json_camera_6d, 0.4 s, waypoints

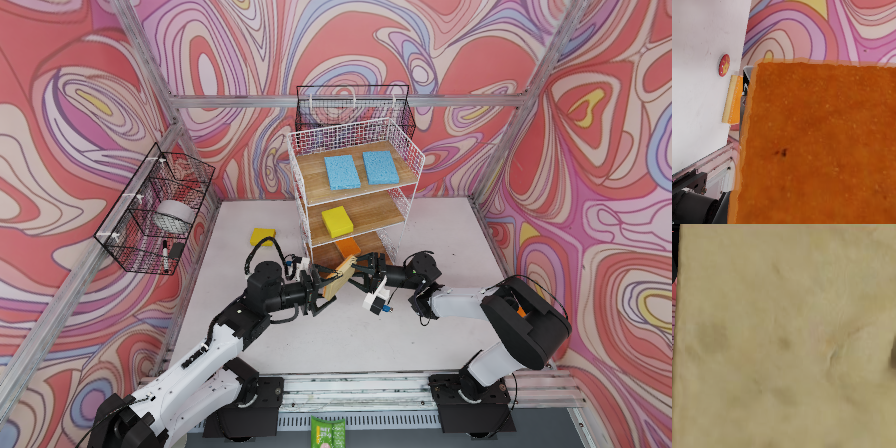R 33 122 731, -99 -13 -3, 12 -75 -65, 56. L -3 159 704, 92 -10 39, 17 -78 -60, 90. Camera 884, 0 -64 -77
{"right": {"position": [0.033, 0.122, 0.731], "rotation": [-0.064, 0.649, -0.758, 0.118, -0.750, -0.651], "gripper": 0.056}, "left": {"position": [-0.003, 0.159, 0.704], "rotation": [-0.362, -0.618, 0.698, 0.168, -0.779, -0.604], "gripper": 0.090}}

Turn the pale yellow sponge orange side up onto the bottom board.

{"right": {"position": [0.033, 0.123, 0.731], "rotation": [-0.064, 0.648, -0.759, 0.118, -0.750, -0.651], "gripper": 0.015}, "left": {"position": [-0.001, 0.146, 0.697], "rotation": [-0.368, -0.643, 0.672, 0.142, -0.753, -0.642], "gripper": 0.030}}
